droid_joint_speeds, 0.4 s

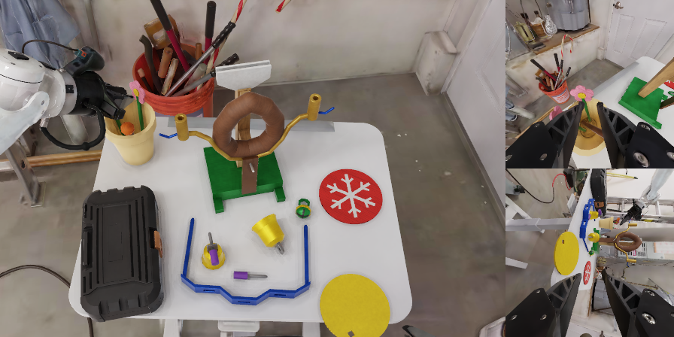R joints -7 37 -58 -116 -60 -11 -45, 205 -293 97, 80 52 -29, 22 18 96, 32. L joints 1 -39 10 -73 -79 29 -19, 625 204 184, 57 -46 -68, -63 -78 1, 27. Camera 7 -15 868, 56 -3 -83, -1 -100 3

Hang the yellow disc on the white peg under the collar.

[1.06, -0.06, -1.18, 0.66, -0.10, 0.24, -0.52, 0.64, 0.00, 0.00, 0.00, 0.00, 0.00, 0.00, 0.00, 0.67]
